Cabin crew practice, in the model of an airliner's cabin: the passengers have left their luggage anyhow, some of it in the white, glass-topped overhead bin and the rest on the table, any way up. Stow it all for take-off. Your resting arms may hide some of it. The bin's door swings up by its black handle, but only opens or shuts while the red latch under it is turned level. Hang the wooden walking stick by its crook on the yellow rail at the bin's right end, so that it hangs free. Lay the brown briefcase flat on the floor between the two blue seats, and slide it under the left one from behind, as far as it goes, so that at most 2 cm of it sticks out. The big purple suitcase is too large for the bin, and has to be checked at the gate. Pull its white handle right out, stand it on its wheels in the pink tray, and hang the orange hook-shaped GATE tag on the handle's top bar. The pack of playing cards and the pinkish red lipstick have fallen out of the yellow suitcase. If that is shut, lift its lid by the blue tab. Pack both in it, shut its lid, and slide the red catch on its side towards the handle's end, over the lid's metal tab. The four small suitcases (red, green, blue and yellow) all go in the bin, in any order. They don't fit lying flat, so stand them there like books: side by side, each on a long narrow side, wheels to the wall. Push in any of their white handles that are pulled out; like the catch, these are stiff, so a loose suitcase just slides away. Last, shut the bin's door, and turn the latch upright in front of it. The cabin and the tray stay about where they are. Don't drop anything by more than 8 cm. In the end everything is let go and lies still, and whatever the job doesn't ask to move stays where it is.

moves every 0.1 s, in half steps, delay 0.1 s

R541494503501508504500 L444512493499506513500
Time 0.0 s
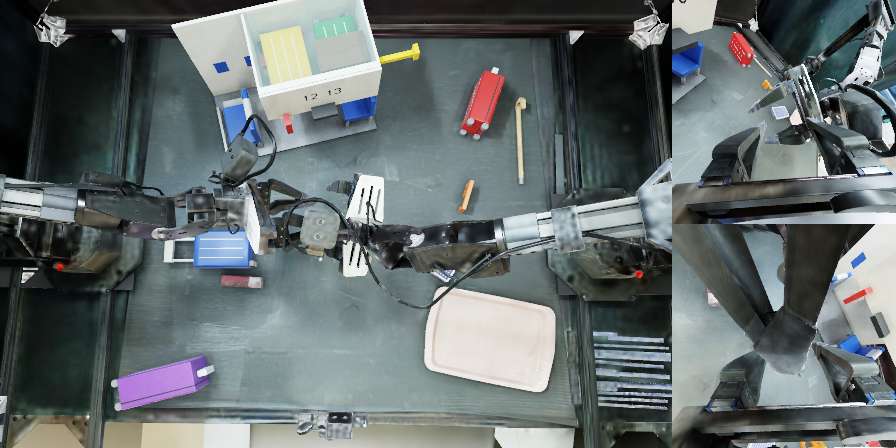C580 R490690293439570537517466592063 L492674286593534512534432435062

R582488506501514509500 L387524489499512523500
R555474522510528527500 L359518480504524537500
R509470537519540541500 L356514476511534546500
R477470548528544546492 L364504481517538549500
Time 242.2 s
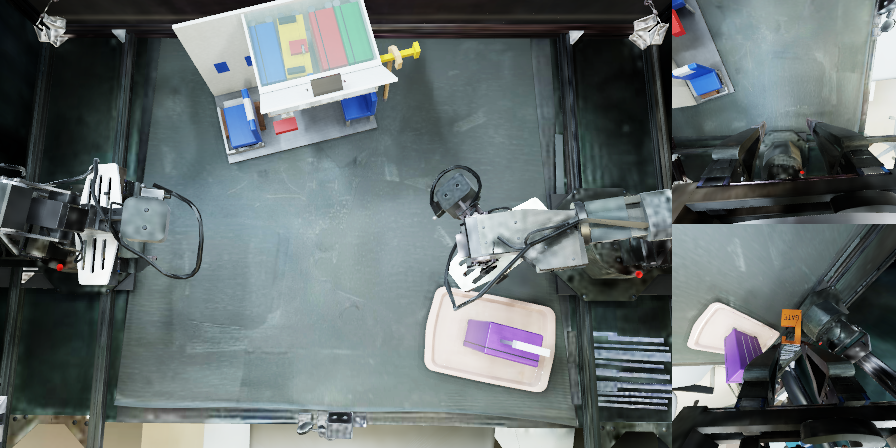C580 R568678270548588503568460562028 L431670277529596501501501400062

R497448453443460481490
R498448452443460481490
R497448453444460483490
R493454451448462485490
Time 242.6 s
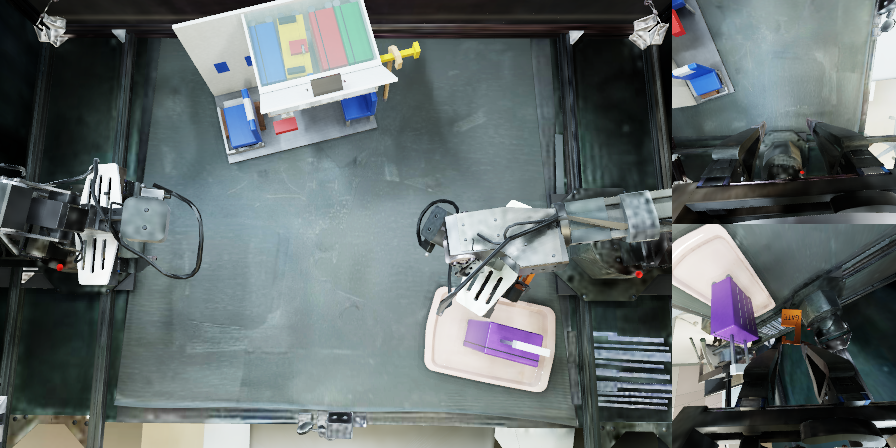C580 R569670263561579489544478587028 L431670277529596501501501400062

R491458445450464489490
R482474439467480494490
R473486438481492501490
R478492455489498505490
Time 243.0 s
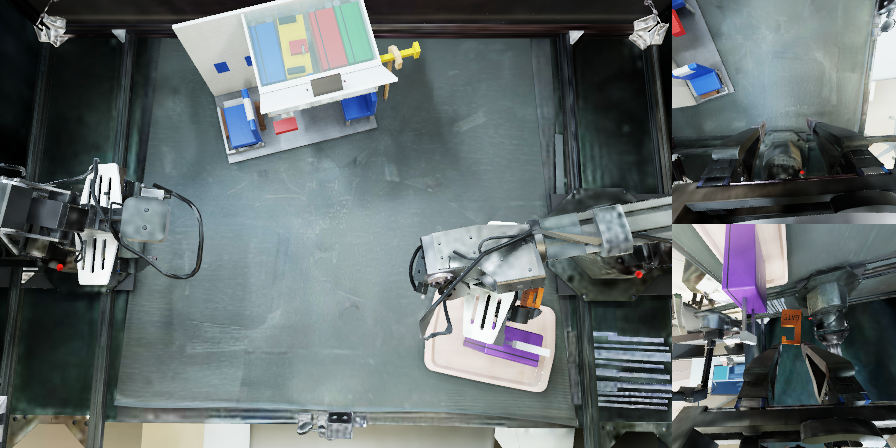C580 R568665254569570484526496596028 L431670277529596501501501400062

R486494476492500506490
R489496488493502505490
R490496492495502503490
R489494495496502505490
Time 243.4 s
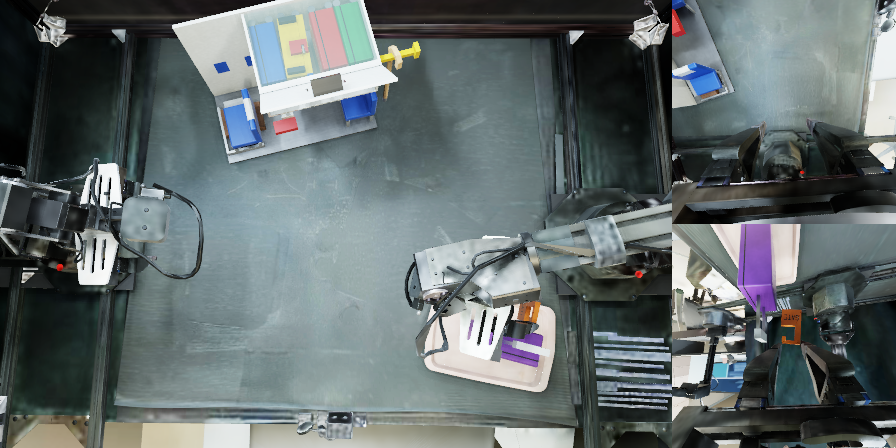C580 R567665250569570483525499597028 L431670277529596501501501400062

R489494495496502505490
R493496497
R496498498
hold
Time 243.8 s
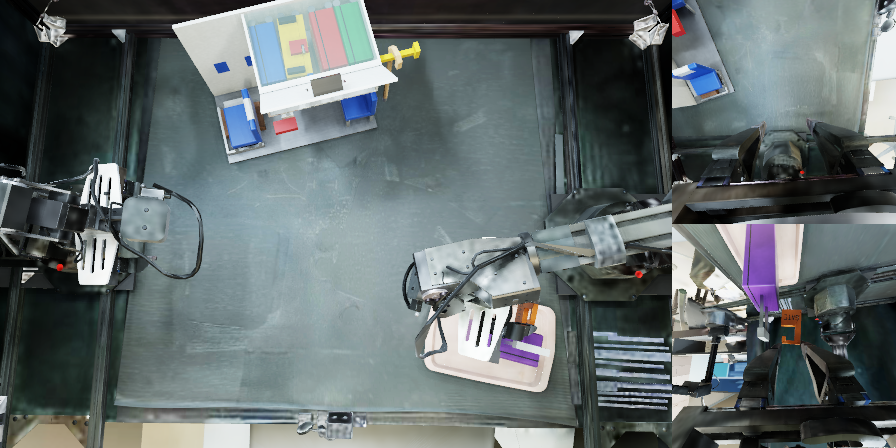C580 R566665250568571482526500597028 L431670277529596501501501400062

hold
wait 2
R500498493497500502490
R500498486492500503490
R500498486494500502490
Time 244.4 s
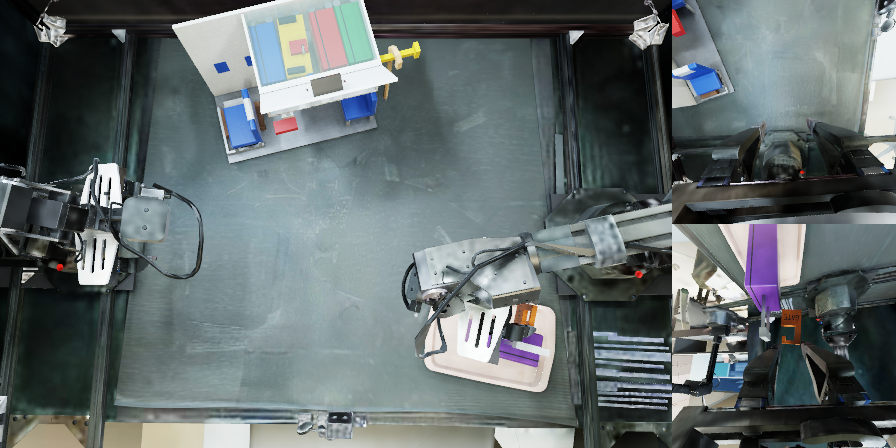C580 R565665249568571480526502597028 L431670277529596501501501400062

R502498486494498502490
R503496483492498503490
R503496483492498503490
R505496482492498503490
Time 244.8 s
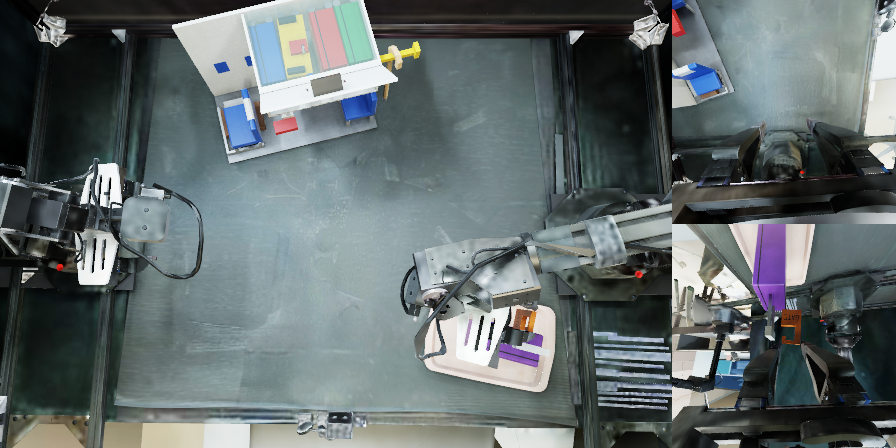C580 R565665247567571477527505596028 L431670277529596501501501400062

R506494481492498503490
R507494485494496502490
R506496491
R507496495
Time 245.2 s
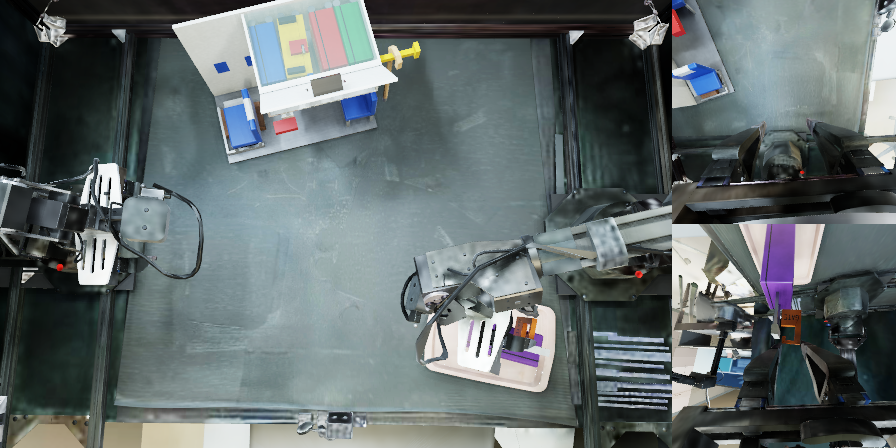C580 R565665245566570475527508596028 L431670277529596501501501400062

R505498497
R505498497
R505498497
R505496497
R503498498
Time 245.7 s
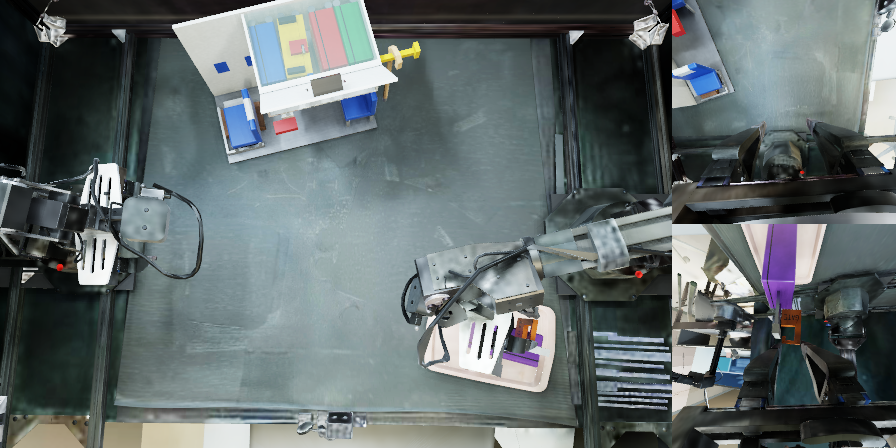C580 R565664244566570475526509596028 L431670277529596501501501400062

hold
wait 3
R500500493
R498500484
R497502485
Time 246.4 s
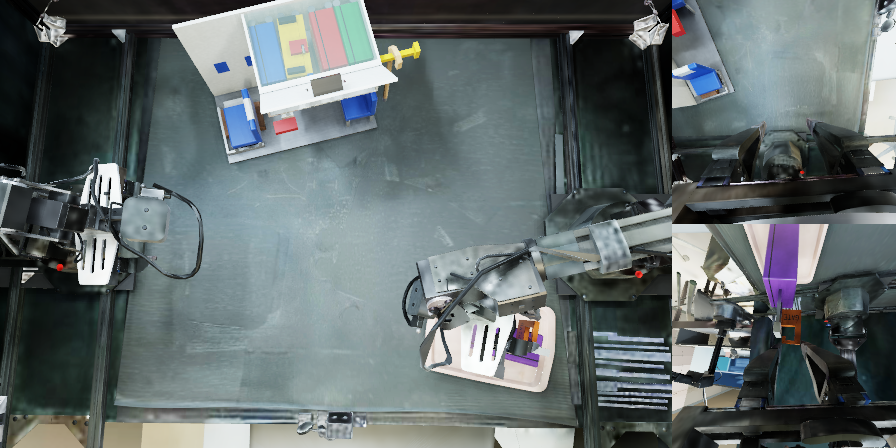C580 R566664244567570475525510596028 L431670277529596501501501400062

R494502485
R491502484
R490502485
R488504484
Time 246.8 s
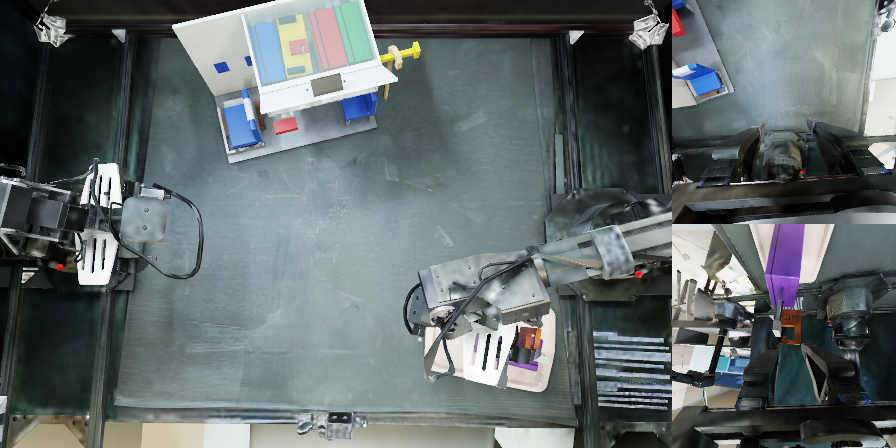C580 R566664241566571475525510596028 L431670277529596501501501400062

R487504482
R490506485
R491506491
R492506496
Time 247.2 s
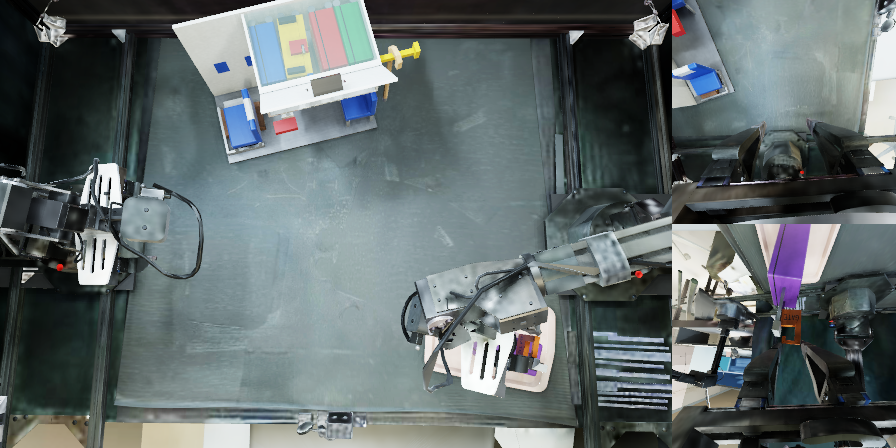C580 R565664239566571475524510596028 L431670277529596501501501400062

R493506497
R493504497
R496502498
hold
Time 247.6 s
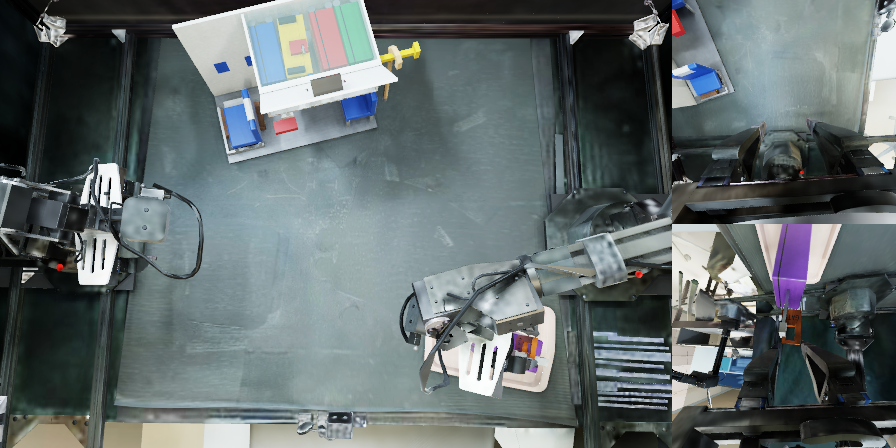C580 R564664239566571475525510596028 L431670277529596501501501400062

hold
hold
hold
R500504500
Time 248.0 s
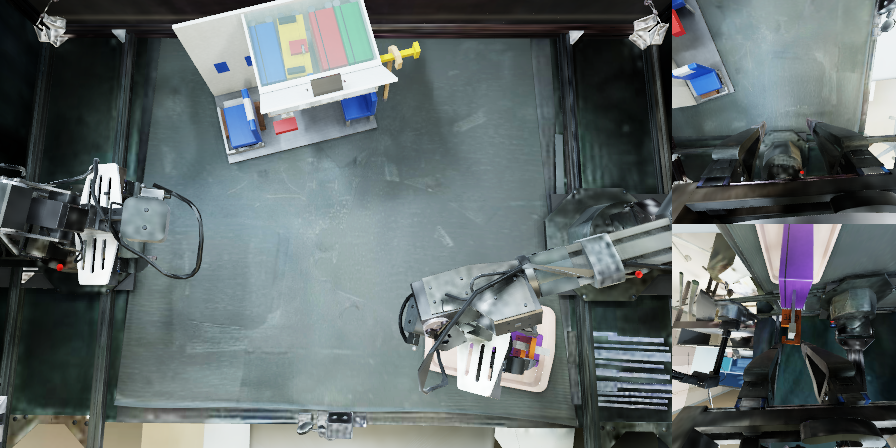C580 R564664238566571475525510596028 L431670277529596501501501400062

R499506498
R500508500
R501508502
R501506502500500500516
R504504502500500500516
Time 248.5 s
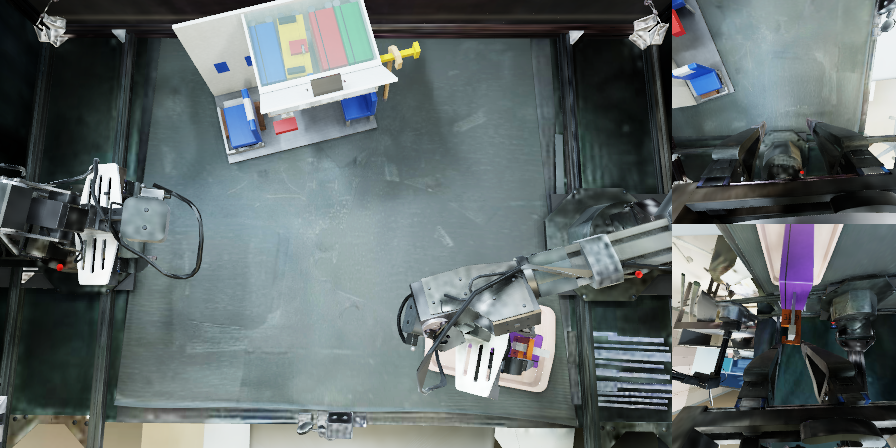C580 R564665238566571475526510596029 L431670277529596501501501400062

R504504502502500499511
R505504504
R504504502
hold
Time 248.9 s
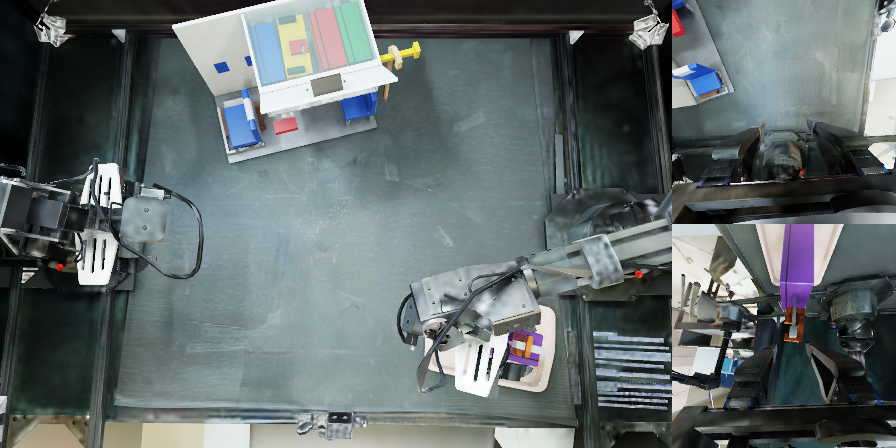C580 R564665238566571475526510596042 L431670277529596501501501400062

hold
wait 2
R493488507499500498500
R485476513499498496500
R473468517
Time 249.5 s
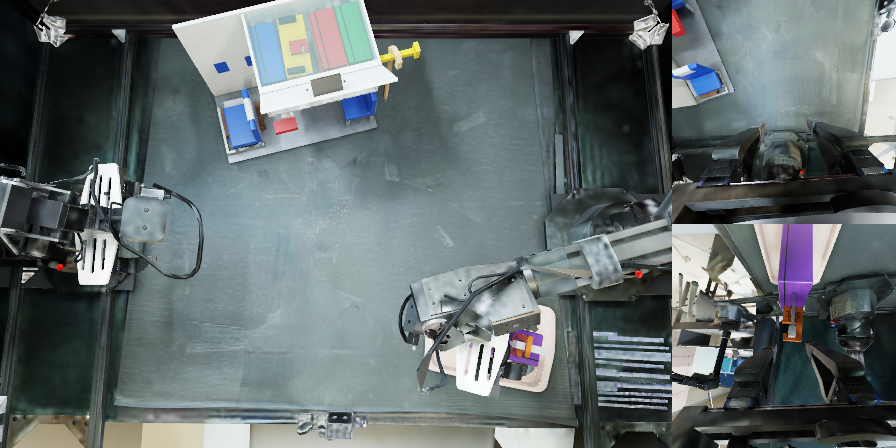C580 R564665239567570476525509596042 L431670277529596501501501400062

R461466518500502500500
R439464531500506517500
R420464542499506533500
R406470561501504553493
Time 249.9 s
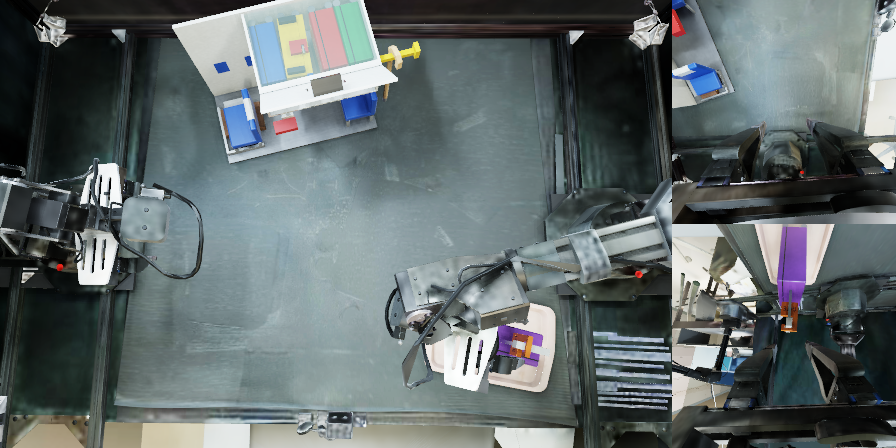C580 R557659242564573476525510596042 L431670277529596501501501400062

R401480575506502567493
R400478587512496572491
R403468595517492573494
R402462601523486572492
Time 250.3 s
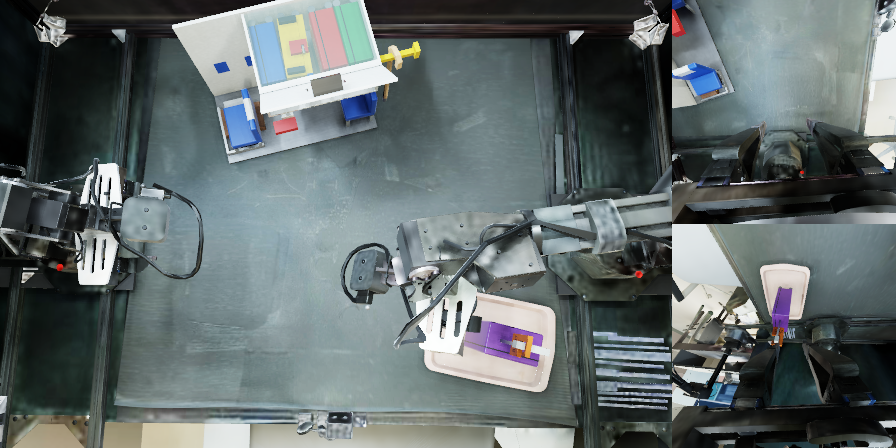C580 R540657255535592480518514597033 L431670277529596501501501400062

R400458605530482570494
R396456610537478562492
R394452614540476557494
R395452615546474548492
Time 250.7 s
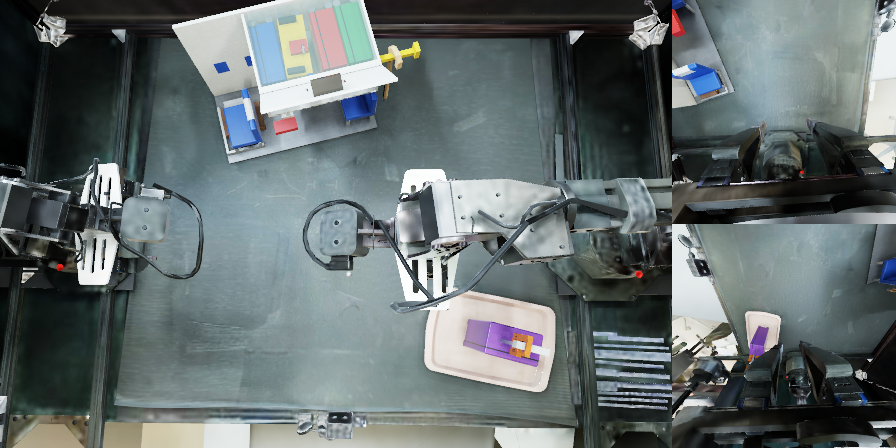C580 R522652272500600500500500600023 L431670277529596501501501400062

R394456616550474543494
R395460618555472532492
R395462618558470527494
R399460617561472521494
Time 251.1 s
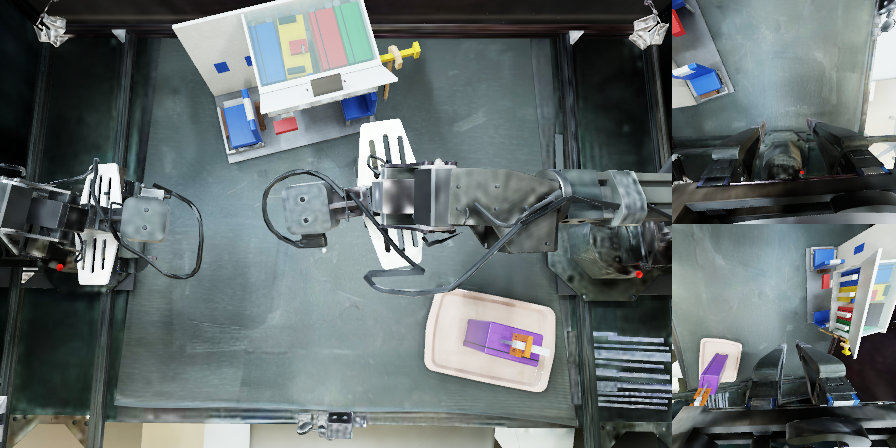C580 R504645291475593526483469594013 L431670277529596501501501400062

R399458617561472518500
R403458615561474511500
R408458616561478506500
R429478601545486505493
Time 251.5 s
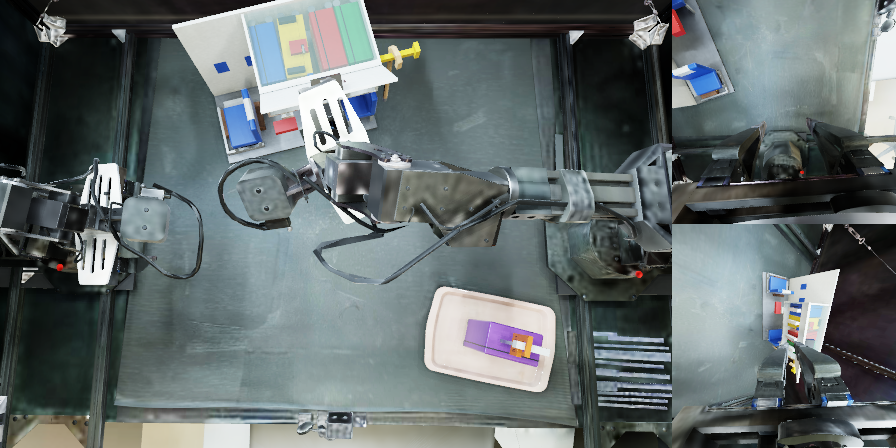C580 R487640309462577551469437571007 L431670277529596501501501400062

R451496586529494506493
R472518554515500507500
R486538529506502505500
R499550498505506507500
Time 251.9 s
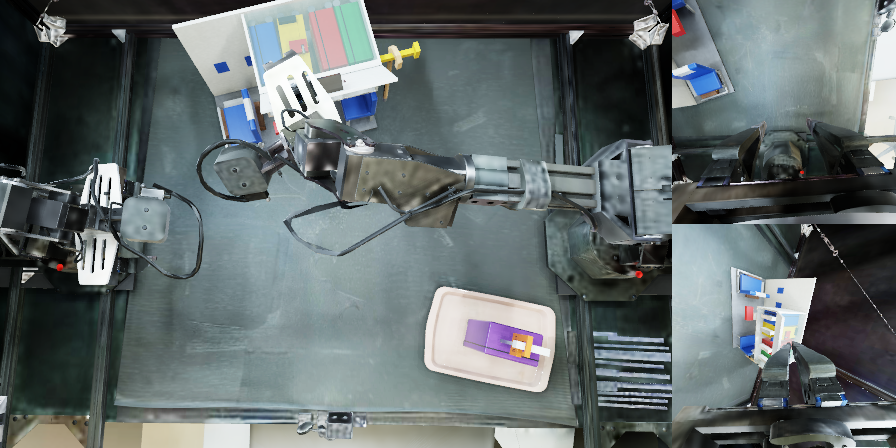C580 R478642321459567561466426558000 L431670277529596501501501400062

R505552479506506508500
R510546466512508511500
R512534462516508513500
R512530472520510515500
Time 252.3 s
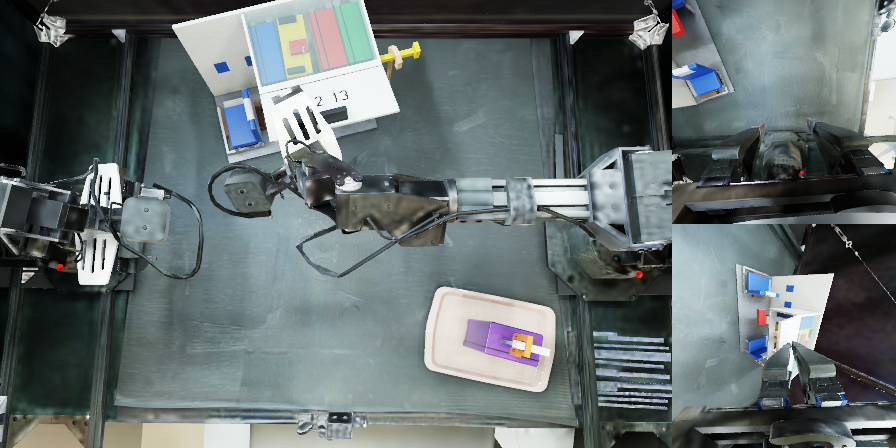C580 R479655317461564566471423557000 L431670277529596501501501400062

R510534486523512516500
R506538505526514516500
R504548519529514514500
R500552534531514510500
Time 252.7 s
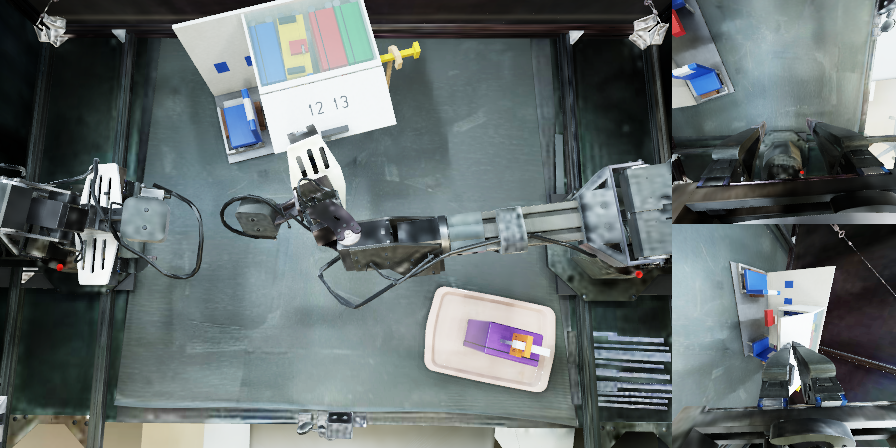C580 R481663315462552577482414548000 L431670277529596501501501400062

R498546546533516509500
R493536556534516510500
R492530565535516512500
R485524569534514510500
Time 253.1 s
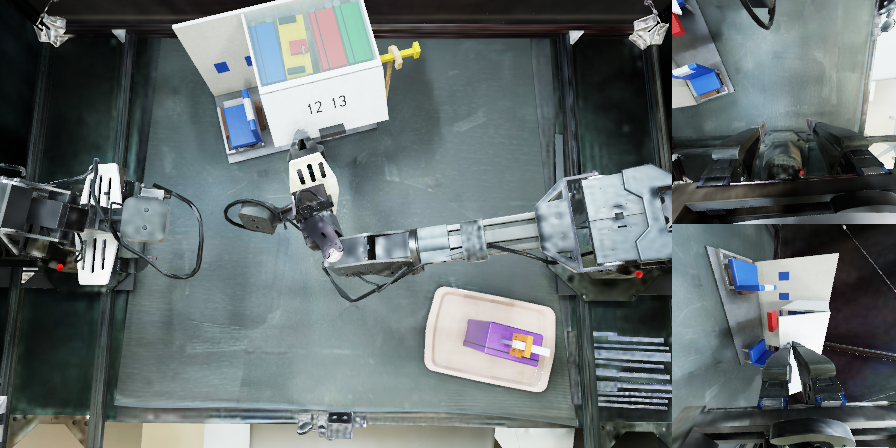C580 R481672320467535588489406533000 L431670277529596501501501400062

R478516569533512509500
R481498550521508509500
R490486531511506509500
R494480516504504509500
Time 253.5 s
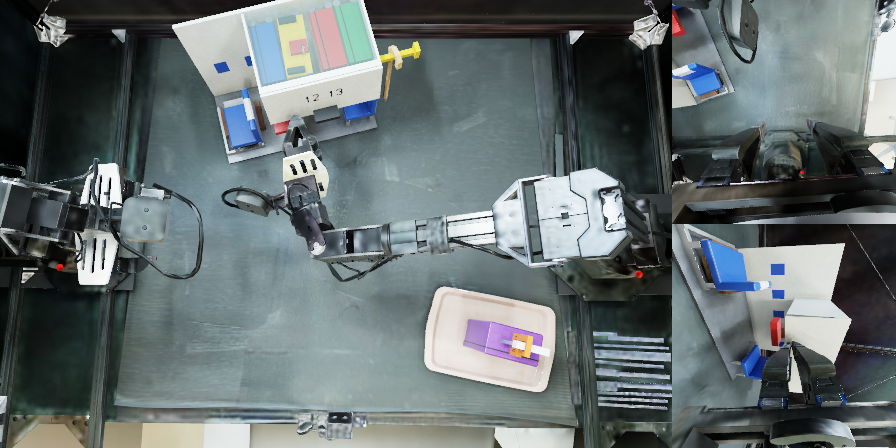C580 R479677328471520594492402519000 L431670277529596501501501400062

R496480515503502508500
R496478515503502508500
R496480515503502508500
R499484513502502506500
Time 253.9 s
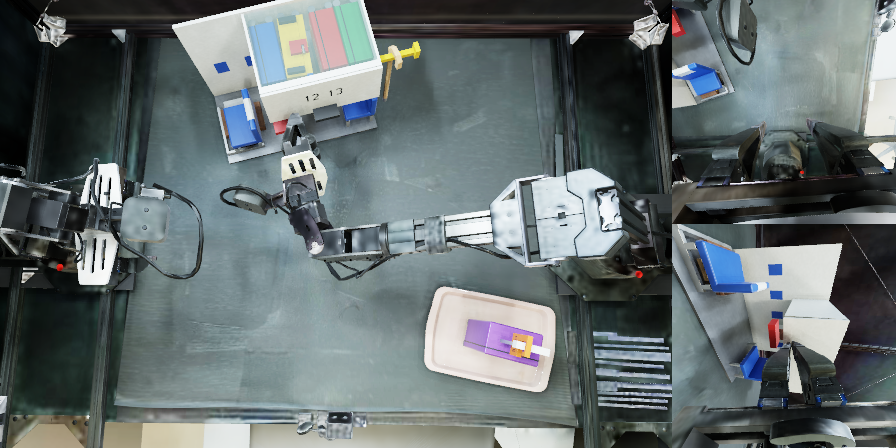C580 R478676329471519594493402518000 L431670277529596501501501400062

R501490509
R499492506
R500494503
R501496504
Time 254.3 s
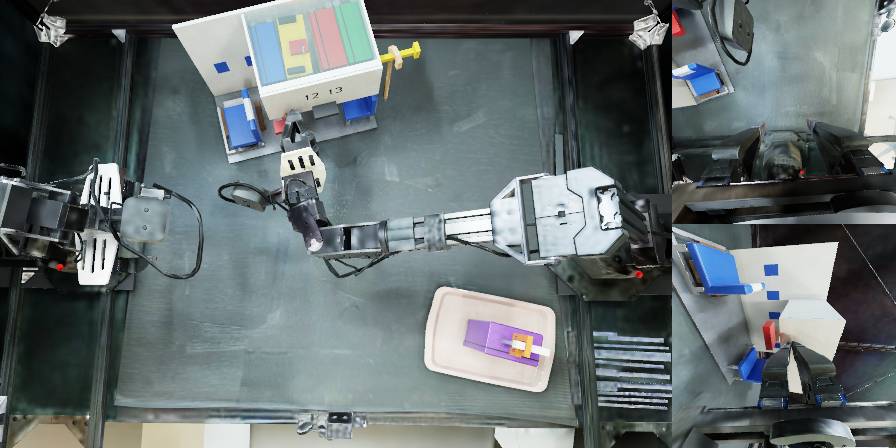C580 R478675329472518594495402517000 L431670277529596501501501400062

R502496503
R501496502
R502496503
R502496503
R509494474501502502514
R517492444501502502514
R515494441501500502510
R507504434503496500515
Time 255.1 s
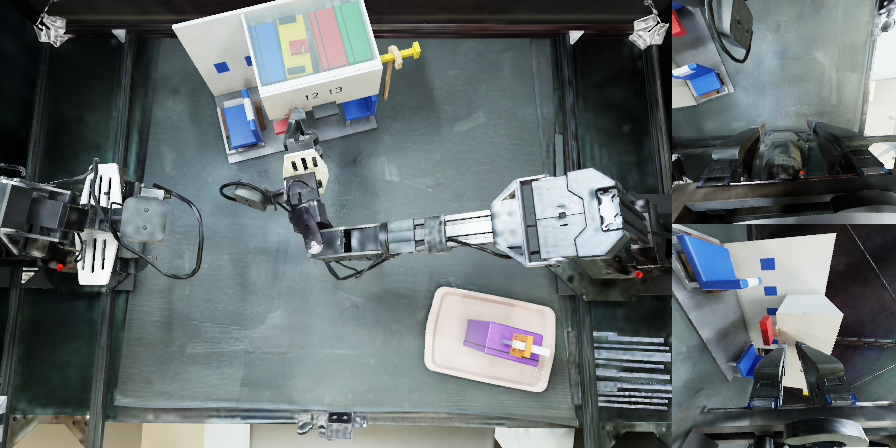C580 R480674328475516595497401516012 L431670277529596501501501400062

R506510435507496503514
R499528450515498504521
R489548464523496501514
R483558483520496498514
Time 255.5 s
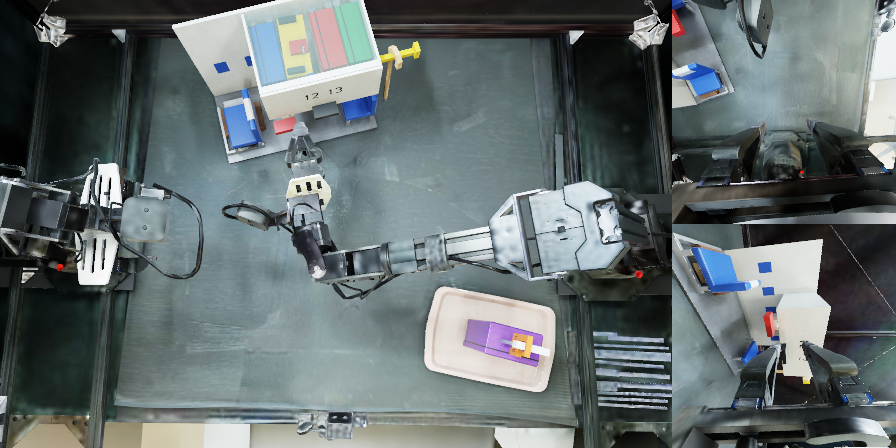C580 R481674321475509596501400510035 L431670277529596501501501400062

R478546493516494498508
R481530504508494497500
R485522513
R489516515
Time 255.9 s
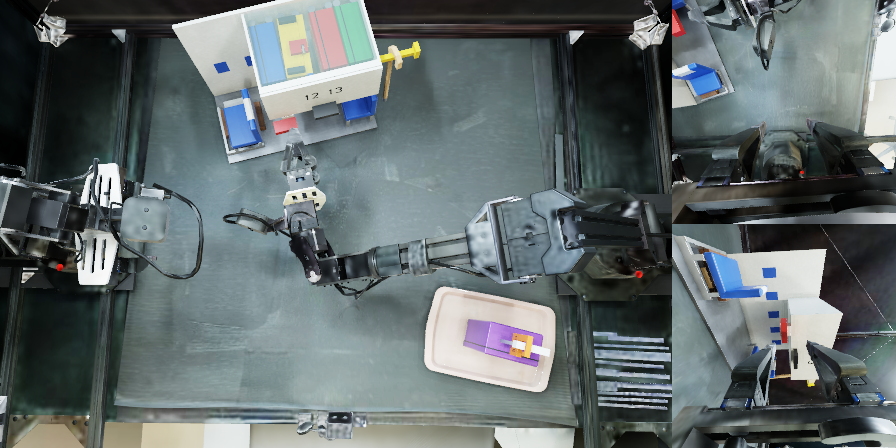C580 R478680322473501596501400501046 L431670277529596501501501400062

R490516507
R491514501
R490516500
R491514501
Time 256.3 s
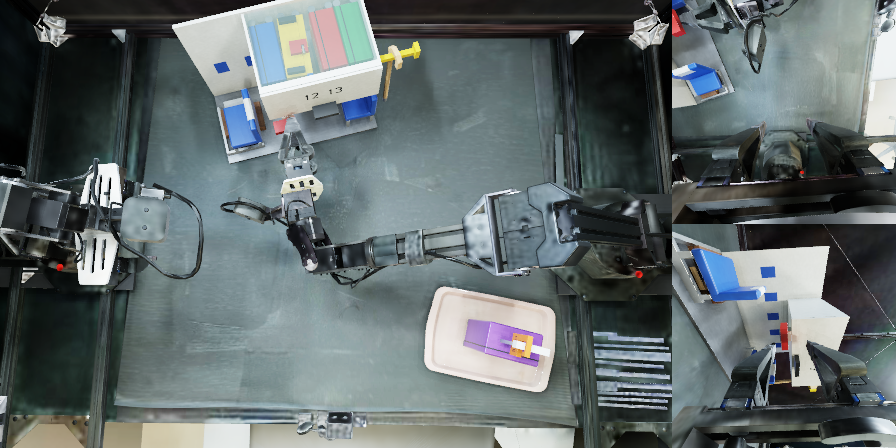C580 R477680326473501596502400501046 L431670277529596501501501400062

R492516503
R492516503
R492514496
R495514489
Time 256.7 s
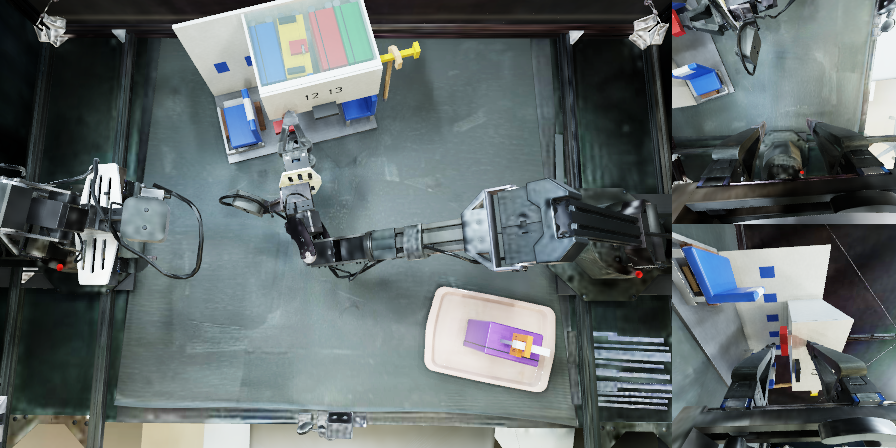C580 R476680329473500596502400501046 L431670277529596501501501400062

R494514485
R494514485
R494518485
R495516486
R495512486
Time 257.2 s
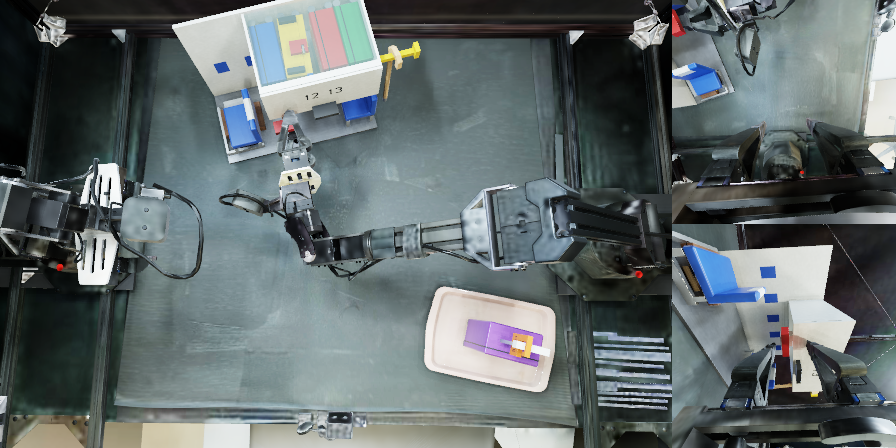C580 R476680329473501596501400501046 L431670277529596501501501400062

R496508488
R498504490
R499504491
hold
